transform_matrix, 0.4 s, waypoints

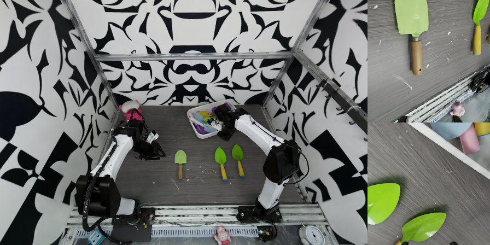R 372 -178 150, 27 -15 -95, 74 -61 30, 35. L 236 176 173, -1 -63 -77, 0 -77 63, 38. Camera -120 64 884, 63 -1 -78, -1 -100 0
right matrix: 0.623 0.736 0.266 0.372 0.781 -0.608 -0.146 -0.178 0.054 0.298 -0.953 0.150; gripper: 0.035
left matrix: 1.000 0.001 -0.011 0.236 -0.006 -0.774 -0.633 0.176 -0.010 0.634 -0.774 0.173; gripper: 0.038

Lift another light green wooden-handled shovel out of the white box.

right matrix: 0.007 0.939 0.344 0.496 1.000 -0.013 0.014 -0.182 0.018 0.343 -0.939 0.162; gripper: 0.036
left matrix: 1.000 0.002 -0.011 0.236 -0.006 -0.775 -0.632 0.176 -0.010 0.632 -0.775 0.172
